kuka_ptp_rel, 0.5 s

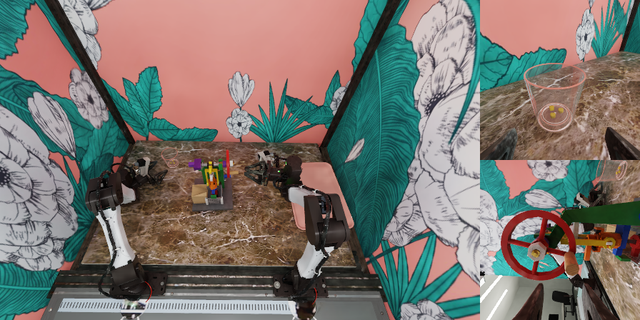R joints 7 102 53 51 -78 89, 370 -98 229, 11 99 1, 4 1 -100, 38. L joints 21 140 65 70 62 2, 517 343 51, 75 -66 -4, -66 -75 4, 91. Camera -122 -60 910, 63 -1 -78, 1 -100 2

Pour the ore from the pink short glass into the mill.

R: PTP_REL {A1 1.20, A2 -0.91, A3 -0.74, A4 -1.56, A5 0.87, A6 -0.05}
R: GRIP(38.2)
L: PTP_REL {A1 0.10, A2 0.25, A3 -0.07, A4 1.41, A5 -0.21, A6 -0.50}
L: GRIP(91.7)
